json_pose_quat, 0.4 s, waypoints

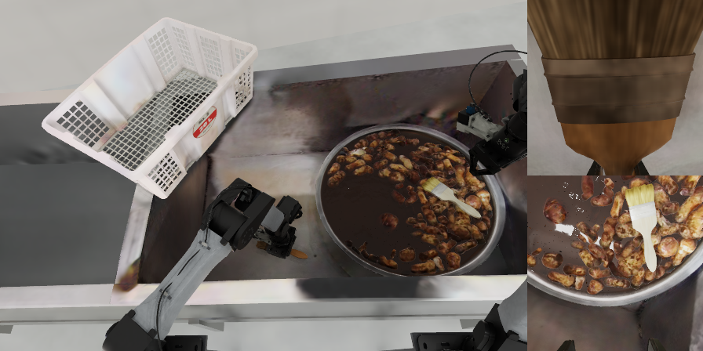R 378 -424 12, 2 5 -100, 45 -89 -3, 47. L 314 48 -359, -6 -12 -99, 92 -39 -1, 19. Camera 1 -2 693, 49 10 -86, 0 -99 -12
{"right": {"position": [0.378, -0.424, 0.012], "rotation": [0.022, -0.973, -0.231, -0.017], "gripper": 0.047}, "left": {"position": [0.314, 0.048, -0.359], "rotation": [0.035, 0.830, 0.553, -0.060], "gripper": 0.019}}

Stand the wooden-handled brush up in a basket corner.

{"right": {"position": [0.415, -0.468, -0.118], "rotation": [0.005, -0.945, -0.328, 0.017], "gripper": 0.046}, "left": {"position": [0.324, 0.034, -0.223], "rotation": [-0.011, 0.853, 0.521, -0.011], "gripper": 0.000}}
